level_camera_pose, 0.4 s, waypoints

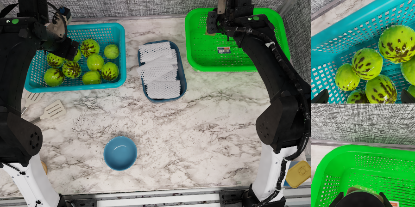R 214 599 488, -8 72 69, 99 1 10, 44. L -326 616 389, -9 91 40, 92 23 -31, 93. Camera 750, 0 96 28, 100 0 0
R553650372492572569599501510044 L418654347491591540592523469093

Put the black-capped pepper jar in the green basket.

R551649374489571570599501516000 L419656346490594533591522465093
